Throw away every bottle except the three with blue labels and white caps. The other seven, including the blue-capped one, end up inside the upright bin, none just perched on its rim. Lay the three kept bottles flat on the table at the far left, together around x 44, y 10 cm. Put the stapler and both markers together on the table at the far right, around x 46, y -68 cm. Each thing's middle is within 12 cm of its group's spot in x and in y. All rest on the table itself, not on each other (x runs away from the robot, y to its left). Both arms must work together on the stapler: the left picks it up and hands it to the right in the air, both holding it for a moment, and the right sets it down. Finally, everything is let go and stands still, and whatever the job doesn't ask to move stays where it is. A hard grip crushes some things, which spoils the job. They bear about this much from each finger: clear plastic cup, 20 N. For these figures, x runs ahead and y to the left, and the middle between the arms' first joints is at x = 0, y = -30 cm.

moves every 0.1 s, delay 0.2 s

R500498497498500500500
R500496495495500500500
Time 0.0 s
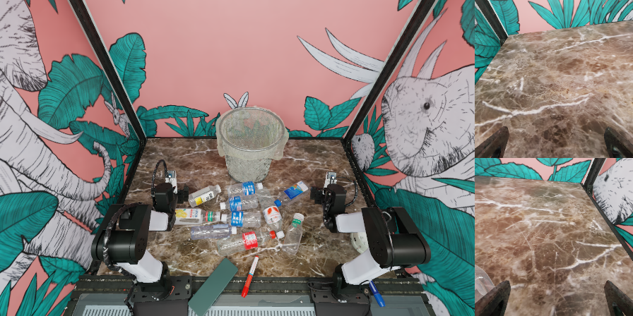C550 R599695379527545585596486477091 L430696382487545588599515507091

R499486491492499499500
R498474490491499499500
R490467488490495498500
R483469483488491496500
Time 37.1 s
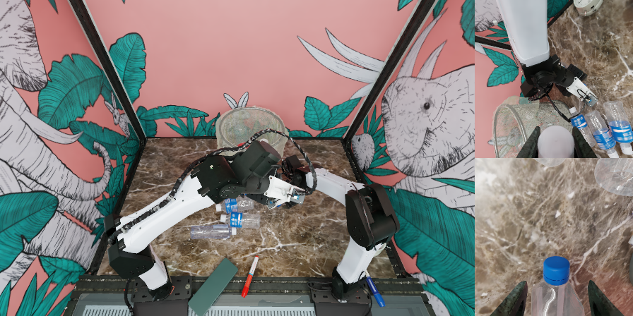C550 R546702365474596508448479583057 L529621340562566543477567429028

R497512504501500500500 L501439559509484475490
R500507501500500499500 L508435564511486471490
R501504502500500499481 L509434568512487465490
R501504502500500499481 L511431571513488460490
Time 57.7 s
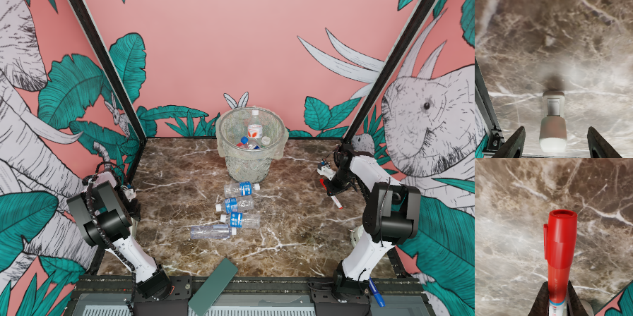C550 R603694371501600503594498534015 L392706342503599483599500513058

R538523524494523502490 L498512501501501501500
R529528521496517502490 L499506500500500500500
R517540516498510502490 L499503501501500500478
R511549515500505501490 L498502501501500500478
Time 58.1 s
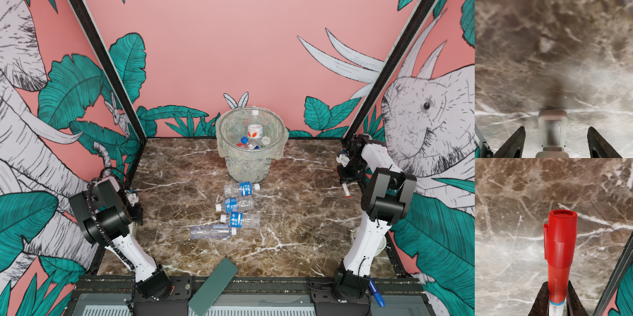C550 R621697386502600504600498504015 L392712341502599483599500513058

R504546507499502501490 L499502501501501500469
R500542499497501502490 L499502502501501500480
R497532492495501502490 L499502502501501500489
R496525489494501503490 L499502502501501500491
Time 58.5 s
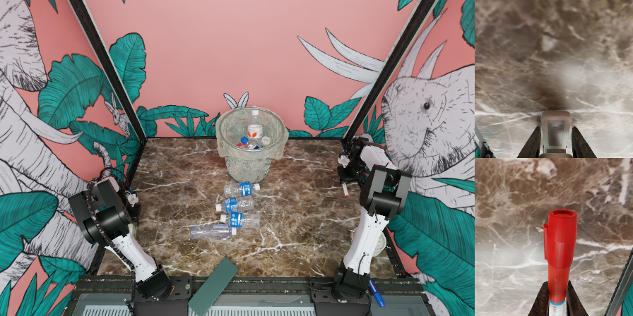C550 R625706390502600505600498499015 L392712341502598483599500513026

R497521490494501503514 L503492498499500499484
R497520490494501502507 L506482495498500498484
R497520490494501502516 L517467494498495498484
R497520490494501502508 L526453496499491499490
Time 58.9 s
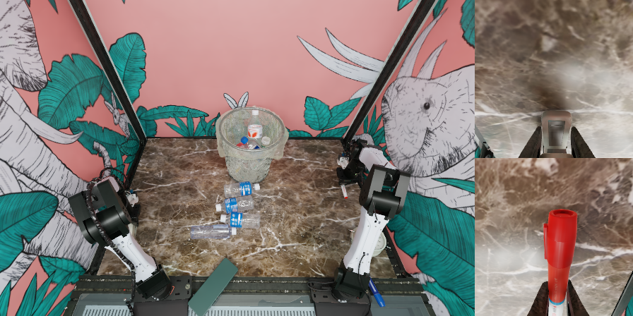C550 R625708390502600505600498499020 L392712341503598482599500513025

R496511486492501503506 L542448505503483503490
R494501482491501503500 L557451512507477504490
R491484481493501502500 L573461512507475503490
R489468485497500500500 L581470506505474500490
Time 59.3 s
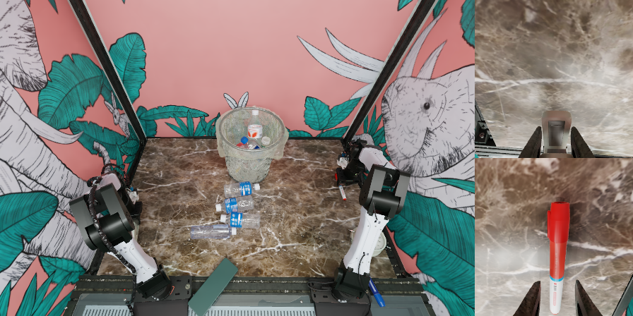C550 R624708389501600503600499499031 L399702340503598482598501520025

R480459490507499496500 L583476502503475498490
R473451495516498492500 L583477501502476497490
R458454489521496490500 L582478502501476497490
R450461487523495489500 L582478502501476496490
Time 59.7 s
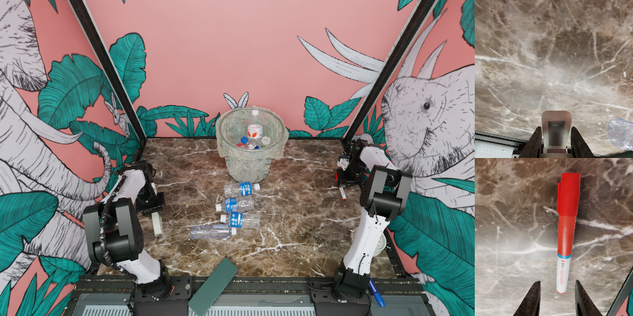C550 R621703384501600501600499499031 L424694344502599489594501534025

R444470479523493491500 L582477504500475495490
R442473475524492492500 L581475507501475495490
R440474472525491494500 L582476507498473495490
R439472471526489496500 L582480505495472495490
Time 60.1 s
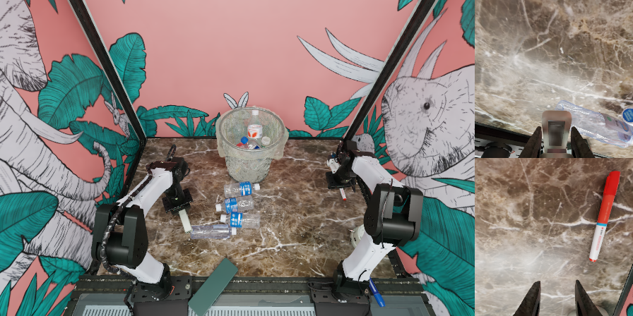C550 R602691375507598520599491508031 L450689345506599491589499546025

R438473471526487499507 L577483503493472495490
R437474470525486502507 L572483502493472496490
R436476470525484505508 L561483501493476496490
R435476471524483508500 L552484500494480497490
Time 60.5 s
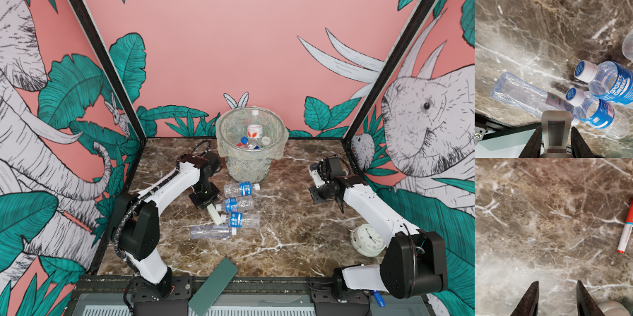C550 R579683361503591542596486524036 L476685348511599490579497561025

R434475472524482512506 L538486499495486497490
R432473474524482515500 L529488498496490498490
R429471475523482519506 L518490497498495498490
R426468476521483523500 L511492497499499498490
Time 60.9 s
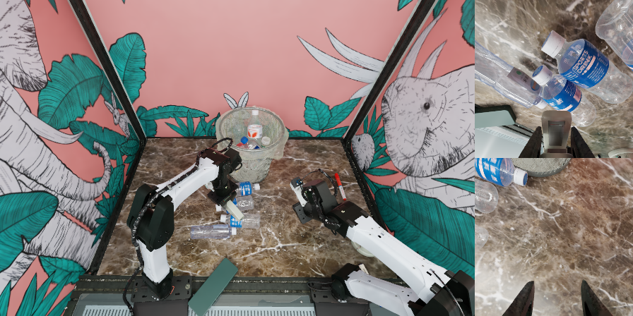C550 R556677347483579558588486546045 L491682350515598489569498572025

R426466478519485526506 L507492497
R427465480517486528500 L507492497
R435470486514489526505 L507492497
R441475492511492523500 L507492497
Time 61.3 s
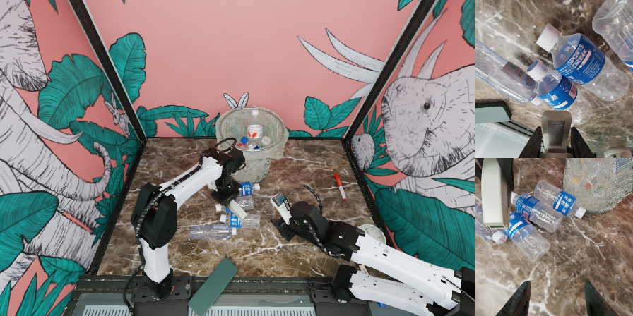C550 R533672335454565561575491566052 L493682350515598489568498574025

R457487501507496516500 L507492497
R469494506505498511500 L506494497
R484497508504501507500 L504496497
R492499505502501504500 L502498498
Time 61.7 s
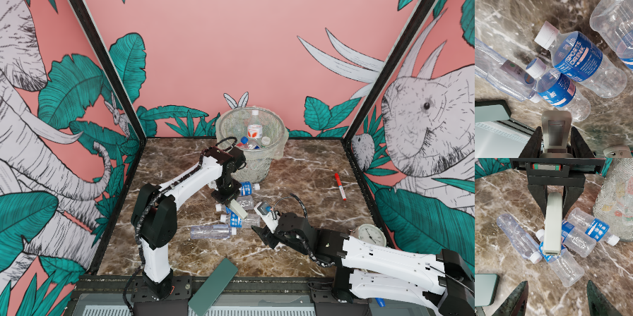C550 R517670330439554558567497574055 L494681350515598489568498573025

R496497503502501504500
R496495503502501504500
R496495503502501504500
R496495503502501504500
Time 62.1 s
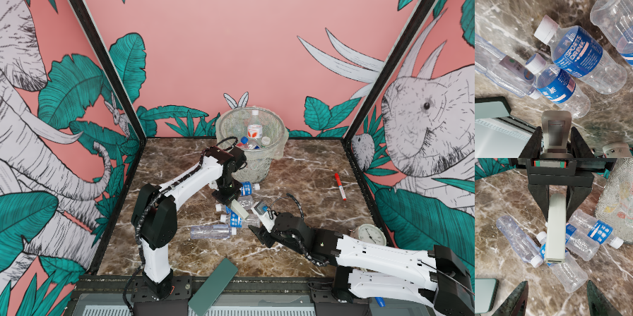C550 R515671331438553558567497574055 L495680349516598488568498574025

R496495503502501504500
R496495503502501504500
R496496503502501504500
R497496503502501503500
R498497502
R499497502
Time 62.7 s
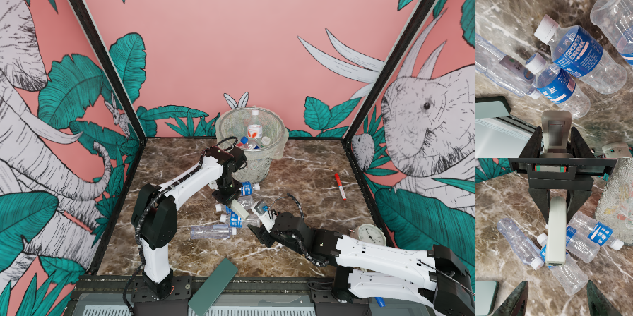C550 R515671331437552558567497574055 L495680349516598488567498574025

hold
hold
hold
hold
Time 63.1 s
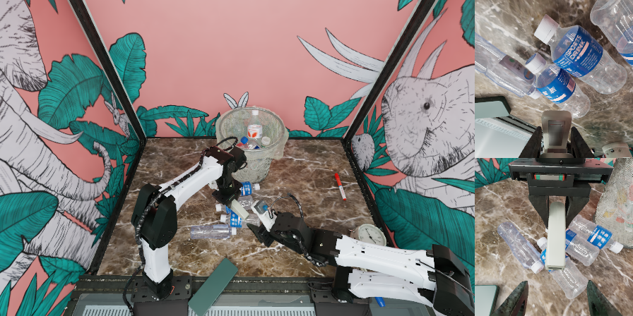C550 R514670332437550559567498574055 L495680349516598488567498574025

hold
hold
R501502499
hold
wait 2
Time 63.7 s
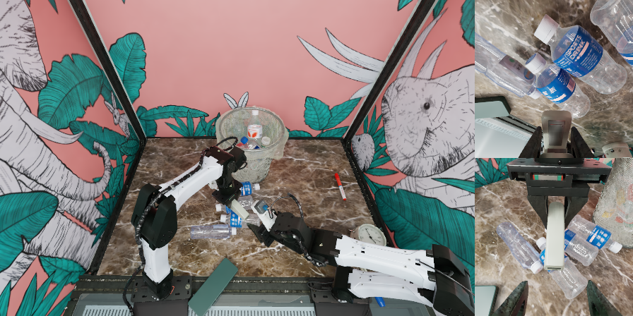C550 R514670332437550560568498574055 L495680349516598488567498574025

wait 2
R493500504501500502500
R487500508501499503500
R478503516502499504500
R473504521503498505500
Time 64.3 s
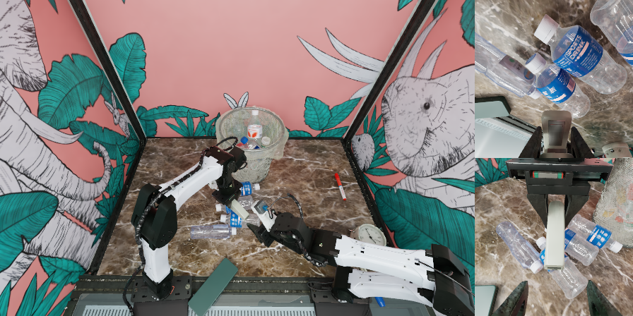C550 R514671332437550560568498574055 L495680349516598488567498574025

R473503522503498505500
R474499522503498505500
R478494517503498505500
R481490515503499505500
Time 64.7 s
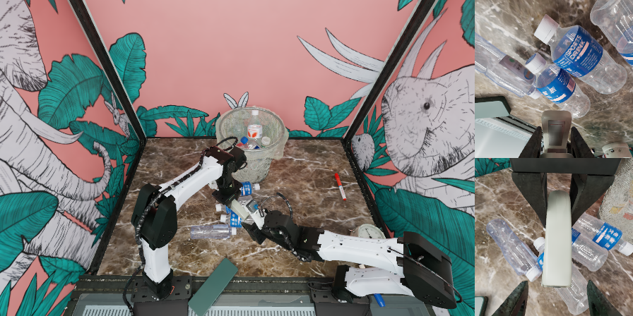C550 R509679337439553559568497573055 L495680349516598488567498574025

R486488510502499504500
R490488508502499503500
R492487507502499503481
R493487506502499503481
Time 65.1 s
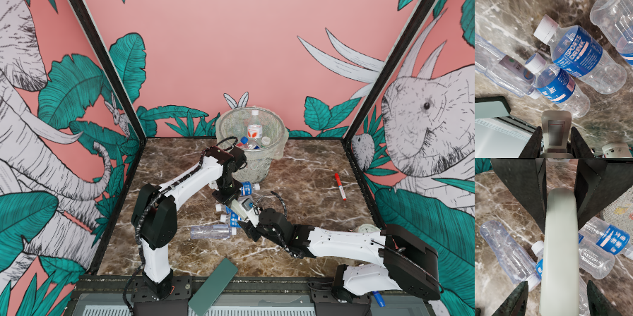C550 R506681339439553559568497573055 L495680349516598488567498574025

R493488506502499503490
R493488505502499503500
R494490504501499503500
R496493502
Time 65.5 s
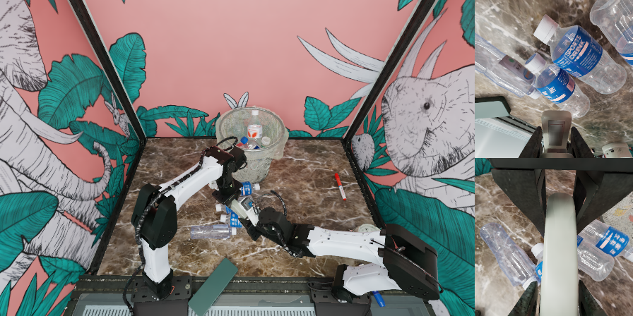C550 R505680340439552559568497573037 L495680349516598488567498574025

R498497501500499501480
R499499500500499500480
R500500500500500500488
R500500500500500500488
